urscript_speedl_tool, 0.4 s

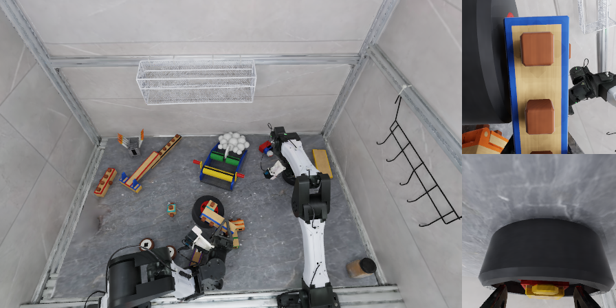R 294 858 578, 48 87 10, -27 3 96, 56. L -7 803 310, 18 5 98, 31 -95 -1, 31. Camera 912, 2 79 61, 100 -2 0

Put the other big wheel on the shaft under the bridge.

speedl(in_tool([0.000, 0.000, 0.000, 0.00, -0.01, 0.00]), a=5) # right
rq_move(92) # right
speedl(in_tool([0.000, 0.000, 0.000, 0.00, 0.01, -0.01]), a=5) # left
rq_move(255) # left
